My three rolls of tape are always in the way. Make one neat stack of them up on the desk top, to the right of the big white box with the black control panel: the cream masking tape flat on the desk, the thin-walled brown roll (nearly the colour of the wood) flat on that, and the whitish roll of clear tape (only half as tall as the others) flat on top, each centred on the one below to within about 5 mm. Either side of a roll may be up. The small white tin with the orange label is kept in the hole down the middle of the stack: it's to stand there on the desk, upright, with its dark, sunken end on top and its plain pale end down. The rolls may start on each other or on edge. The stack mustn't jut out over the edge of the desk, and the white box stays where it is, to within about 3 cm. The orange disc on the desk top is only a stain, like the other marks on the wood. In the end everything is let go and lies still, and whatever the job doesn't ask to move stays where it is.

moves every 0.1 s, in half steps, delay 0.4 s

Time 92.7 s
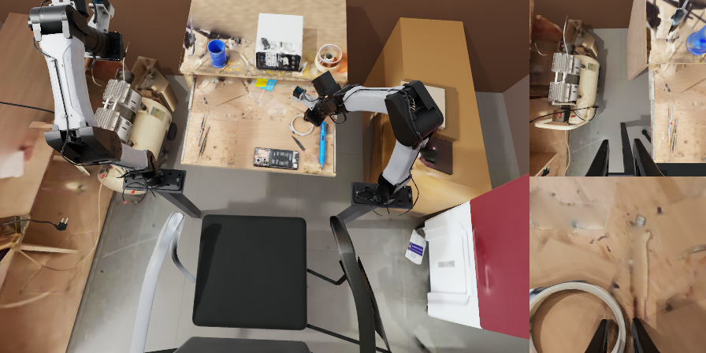C572 R544746390466591524556499583024 L400671397503588547600500494023

R500498500500500502494
R500498500500500502494
R496484502502500504494
R495470507507500505494
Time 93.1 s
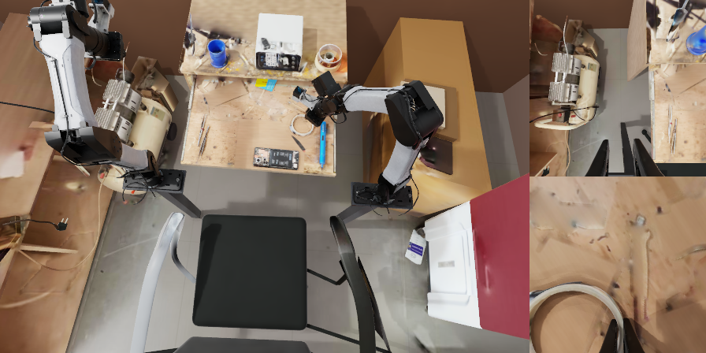C572 R544746390466591524557499582007 L400671397503588547600500494023

R497456506509500507494
R501440508509502509494
R510418517509506509494
R517406524509510507494
R526398549505520505494
R533396568501528504494
R543402583494536503494
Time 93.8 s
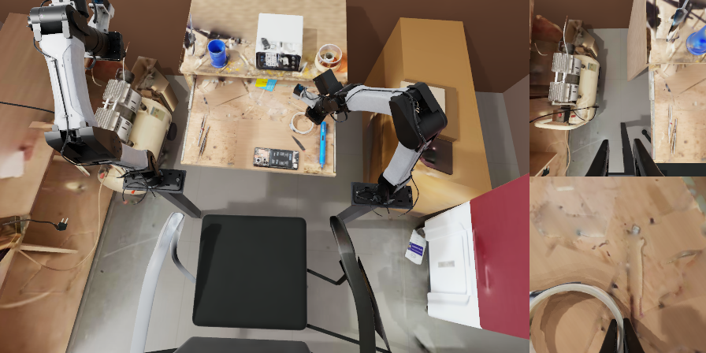C572 R544742391464589527557498582007 L400671397503588547600500494023

R551414586490538501494
R562430589486542500494
R569444586482544498494
R570458574482542498494
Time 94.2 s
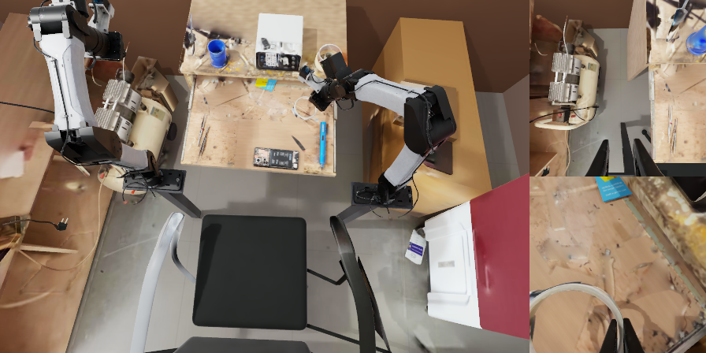C572 R546726400463587534564497577007 L400671397503588547600500494023

R566468562484538498494
R563478551486534498494
R547490534487526496494
R549496540489528495494
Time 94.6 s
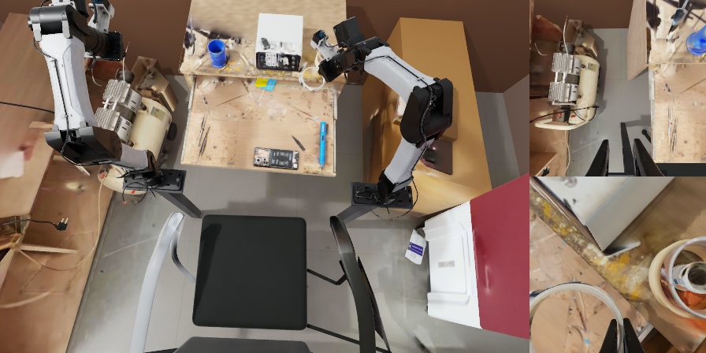C572 R554711417468586540579501562007 L400671397503588547600500494023

R550500544491528495494
R553500550494528497494
R552502546496526497494
R537504525496518497494
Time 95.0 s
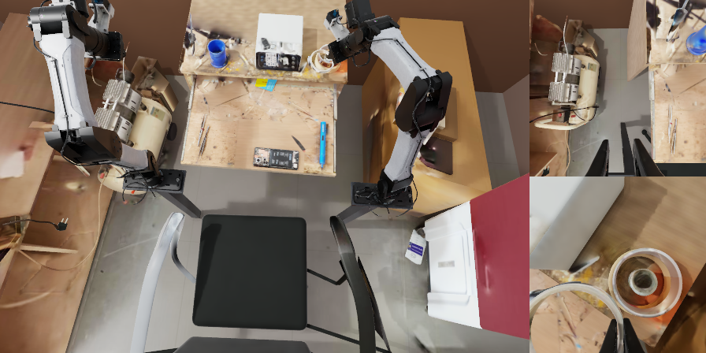C572 R561705426474587541588504548007 L400671397503588547600500494023

R527510521497514494494
R521514520499512494494
R521516526499510494494
R522516528501510494494
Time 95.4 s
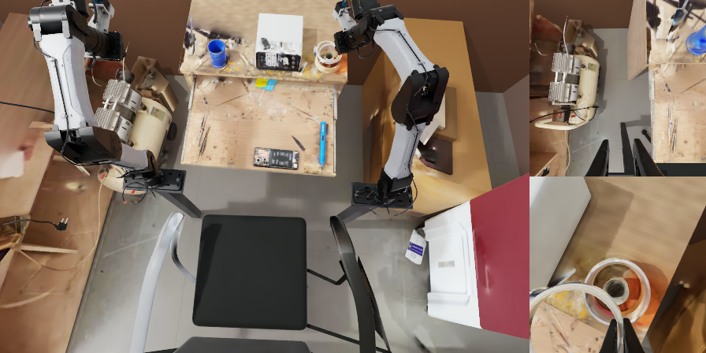C572 R567704433479588542592504538007 L400671397503588547600500494023

R522512528501510494494
R521510524503510494494
R519508526503510494494
R521510526503510494494
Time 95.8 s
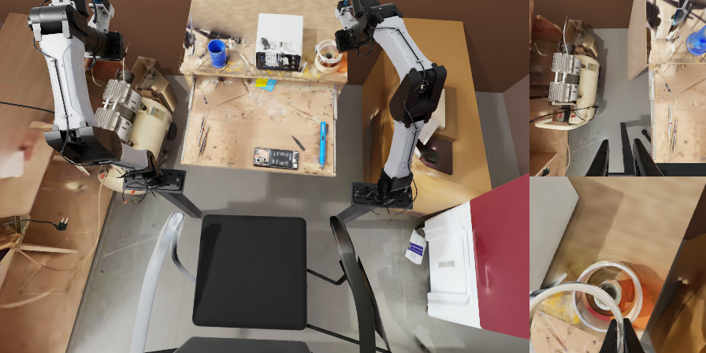C572 R569706435481589541594504533007 L400671397503588547600500494023

R519508524503508496494
R516506518501506496494
R514502514504506498494
R512500513504504498494
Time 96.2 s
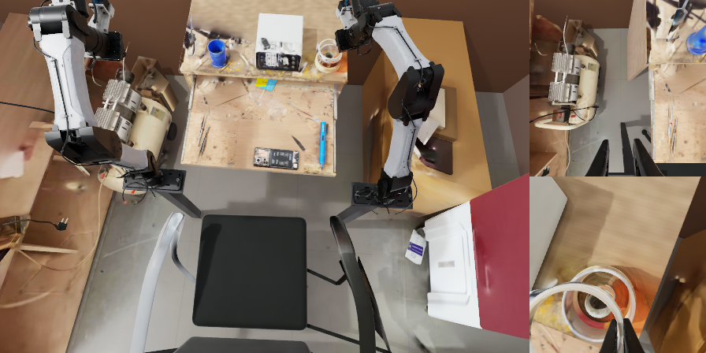C572 R571707438485590542595502530007 L400671397503588547600500494023

R511502511
R511502511
R509502511
R507502509
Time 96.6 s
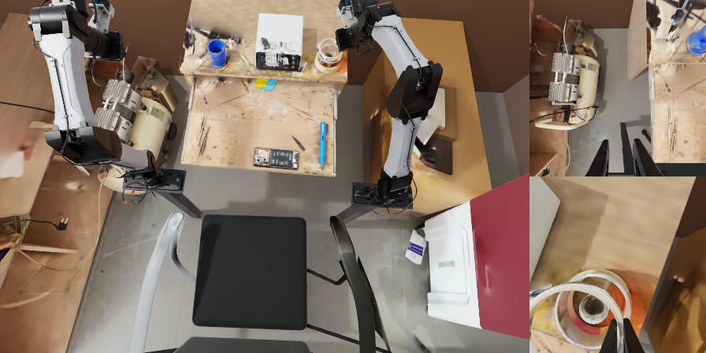C572 R571708439486590542596502529007 L400671397503588547600500494023

R503502506
R501500504
hold
hold
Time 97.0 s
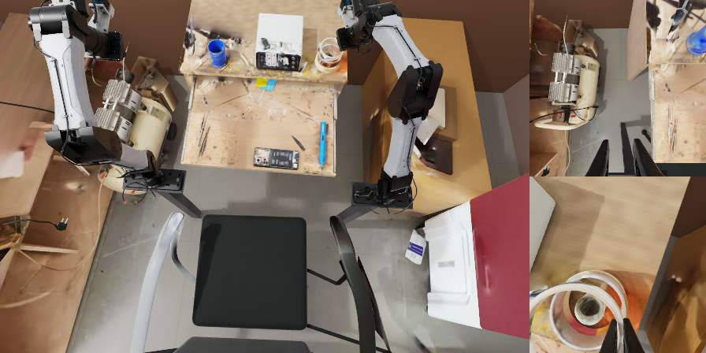C572 R573708440487589543596501528007 L400671397503588547600500494023

hold
hold
hold
R498508502498500498494
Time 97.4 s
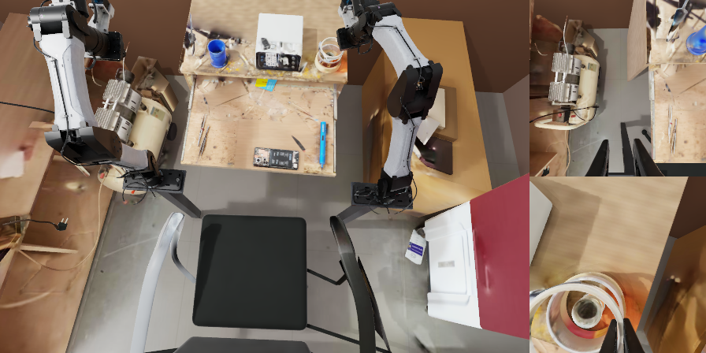C572 R573708440488589543596500527007 L400671397503588547600500494023

R500516502
R500518500496500497494
R501520496494500497494
R501522496494500497494
R501520496494500497494
R501518494
R501518494
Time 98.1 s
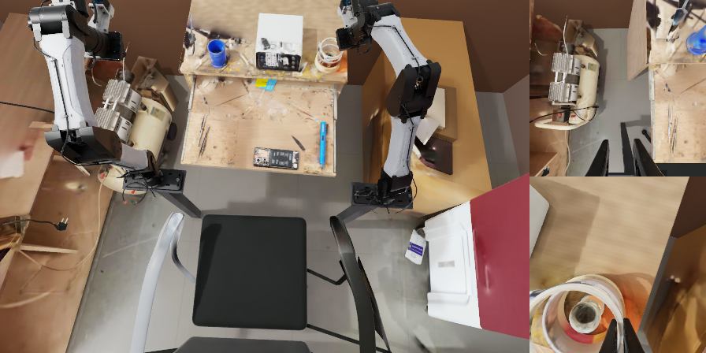C572 R573710441488589543596500527007 L400671397503588547600500494023

R501514494
R501512494
R501514492
R501514490
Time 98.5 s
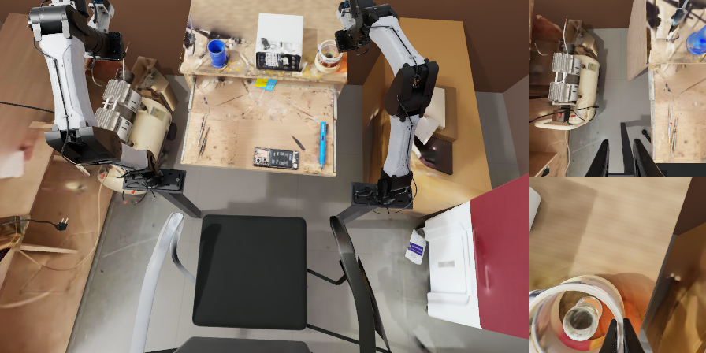C572 R573713442489590541596499527007 L400671397503588547600500494023

R501514490
R501514490
R501510492
R499504494
R499504494
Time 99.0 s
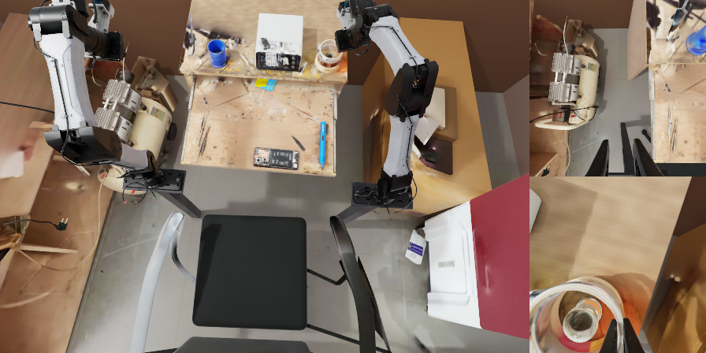C572 R573713442489590542596499527007 L400671397503588547600500494023

R499504496
R499504496
R499502496
R499502496
R501502496
R501502496
R501502496
R501502496
R501502496
R501502496498500500518
R501502496498500500518
R499502496498500500515
R497492504
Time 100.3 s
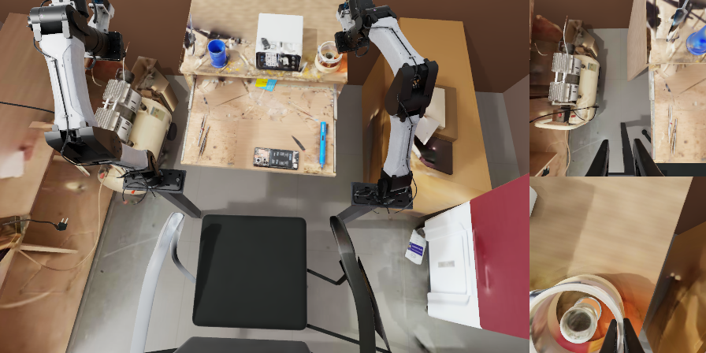C572 R573714441490591541596499527007 L400671397503588547600500494023

R497488506
R499488506
R499464506510500503500
R499438504515500504500
